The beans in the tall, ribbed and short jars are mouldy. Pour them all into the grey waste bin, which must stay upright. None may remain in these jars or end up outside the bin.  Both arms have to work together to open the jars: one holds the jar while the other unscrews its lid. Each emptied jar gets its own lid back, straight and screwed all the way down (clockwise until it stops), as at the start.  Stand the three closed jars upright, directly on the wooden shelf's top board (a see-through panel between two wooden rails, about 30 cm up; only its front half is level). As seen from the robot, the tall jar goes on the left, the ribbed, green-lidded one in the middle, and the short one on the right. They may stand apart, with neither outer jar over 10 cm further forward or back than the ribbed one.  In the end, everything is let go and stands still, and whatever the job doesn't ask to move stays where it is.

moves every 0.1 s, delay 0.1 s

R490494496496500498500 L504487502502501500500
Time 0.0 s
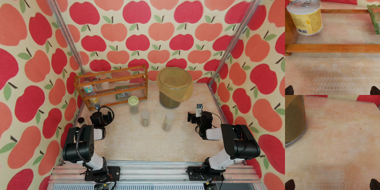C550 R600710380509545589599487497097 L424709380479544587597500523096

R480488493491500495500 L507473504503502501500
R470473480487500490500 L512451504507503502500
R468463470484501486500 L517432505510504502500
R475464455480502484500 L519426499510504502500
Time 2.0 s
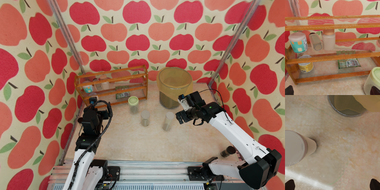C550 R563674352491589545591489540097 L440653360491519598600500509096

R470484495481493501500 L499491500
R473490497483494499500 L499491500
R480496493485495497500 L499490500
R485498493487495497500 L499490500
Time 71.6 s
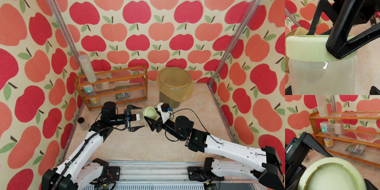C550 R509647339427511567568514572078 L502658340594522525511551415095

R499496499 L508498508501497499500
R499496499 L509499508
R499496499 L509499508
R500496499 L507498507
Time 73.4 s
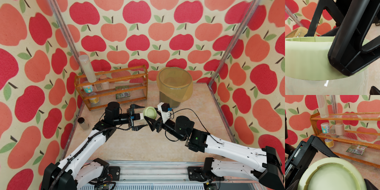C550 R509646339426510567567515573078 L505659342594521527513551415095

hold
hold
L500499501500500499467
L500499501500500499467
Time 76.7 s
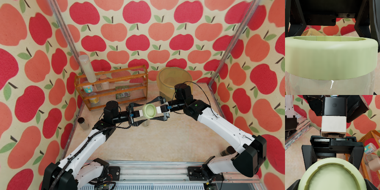C550 R508643340405529491475443578078 L505655346593516534520555419080

R510525492510482484490 L504479486508507497490
R513521490506486486490 L505480485508508497490
R516518489502490488490 L505481485507508497490
R520512487498494490490 L505481485507508497490
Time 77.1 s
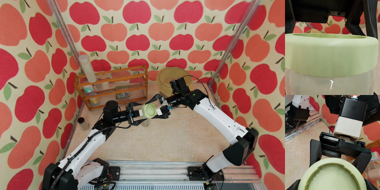C550 R508642339410539482459434563078 L504654346592516535521556420080

R522509485495496491490 L505481485507508497490
R526501482492497491490 L501474494512506498490
R530493479492497492490 L497466503517504499490
R525502475487497490490 L496463506518502499490
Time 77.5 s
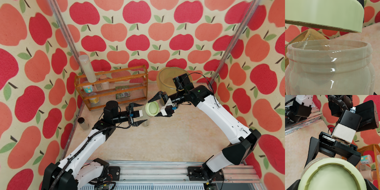C550 R512635339410540484458427553078 L505655345593517532518554418080

R523510467483496489490 L490455517522498499490
R521514461481496489490 L484451523525496500490
R522509459482496490490 L481448530527494500490
R521505452483496491490 L481447533528492502490
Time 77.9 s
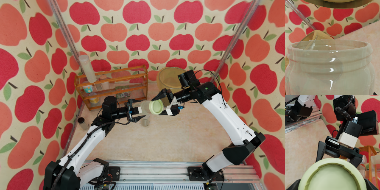C550 R516630336410541484457425550078 L502650351592516536519562424080

R519505448483496492490 L483447532529492504490
R516510451482496491490 L486451527527492504490
R514515447481495490490 L489451530528489506490
R511520445479495489490 L492452534528486508490
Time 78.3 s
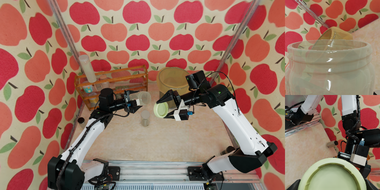C550 R520623327409539485458421544078 L498642361588514545521574436080

R510526456478497487490 L499452537529483510490
R509527470479499487490 L504452538529481512490
R507529483480500487490 L510452535528481512490
R505533488479500486490 L511450537527480511490
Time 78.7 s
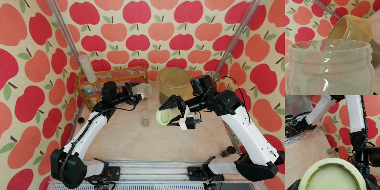C550 R522620318409538482458420543078 L500636372580516557518585451080

R505533488480499486490 L504453530524482507490
R505533488480499486490 L503451531523482504490
R505533487480499487490 L505447532523482502490
R505533487480499487490 L509440534524482501490
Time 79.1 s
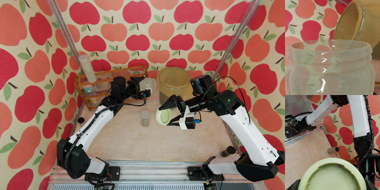C550 R522620318409538482458421544078 L506633382570518569513592463080

R505533487480499487490 L512437534524483498490
R505531487481499487490 L511434533525483496490
R506531487481499487490 L510432532525483494490
R506528487482499488490 L512430532526482492490
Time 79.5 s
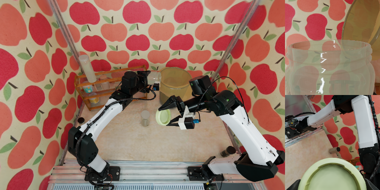C550 R521622318410539482457422545078 L514630393561516577511595471080

R506527488482499488490 L514428531526482490490
R506527488482499488490 L513428528526483489490
R506526488483499488490 L514430526526482490490
R506526488483499488490 L514433524526481491490
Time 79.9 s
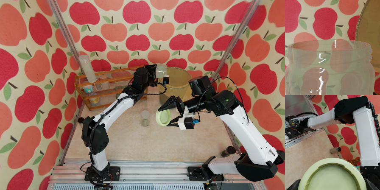C550 R521622318410539481457422546078 L524627404551509585513598482080

R506525487483499488490 L511435520524482492490
R506525487483499489490 L509441515523482498490
R506525488484499489490 L506446512522481503490
R506525488484499489490 L501452509520482510490
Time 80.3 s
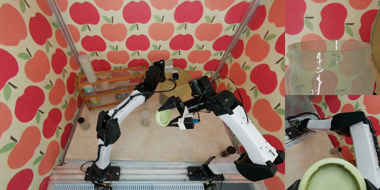C550 R521622318410539481456423546078 L534624412540501591511599495080

R506524488484499489490 L498461505516484515490
R506524488484499489490 L493470502512486519490
R506524488484499489490 L490474501510487521490
R506524488484499489490 L488473500509490515490
